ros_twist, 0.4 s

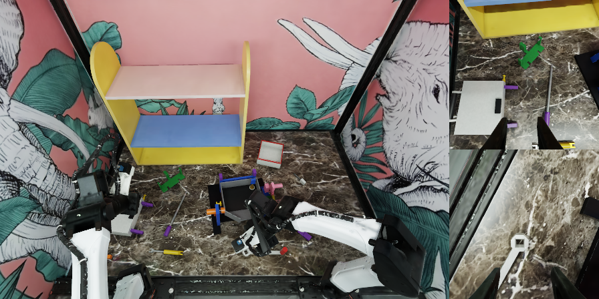R 131 -55 80, -11 34 -93, 88 46 7, 52. L 237 332 224, 65 -8 -76, -12 -99 0, 31. Camera -112 36 878, 64 0 -77, -1 -100 0

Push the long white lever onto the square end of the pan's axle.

right_twist: {linear: {x: -0.013, y: 0.004, z: -0.026}, angular: {x: -0.04, y: 0.02, z: 0.02}}
right_gripper: {position: 0.053}
left_twist: {linear: {x: 0.001, y: -0.001, z: 0.001}, angular: {x: -0.01, y: 0.00, z: 0.00}}
left_gripper: {position: 0.030}
